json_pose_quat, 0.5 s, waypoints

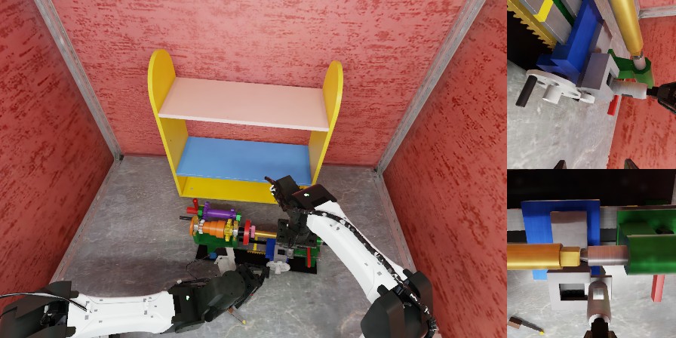R 279 -150 179, 8 -1 -100, -8 -100 0, 11. L 203 -63 152, 60 -64 -48, 27 -41 87, 36. Camera -60 -33 882, 66 0 -75, 4 -100 3
{"right": {"position": [0.279, -0.150, 0.179], "rotation": [0.001, 0.998, -0.042, 0.040], "gripper": 0.011}, "left": {"position": [0.203, -0.063, 0.152], "rotation": [0.465, 0.814, 0.282, 0.205], "gripper": 0.036}}

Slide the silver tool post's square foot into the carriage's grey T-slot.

{"right": {"position": [0.281, -0.138, 0.178], "rotation": [-0.007, 0.998, -0.044, 0.041], "gripper": 0.000}, "left": {"rotation": [0.465, 0.814, 0.282, 0.206]}}
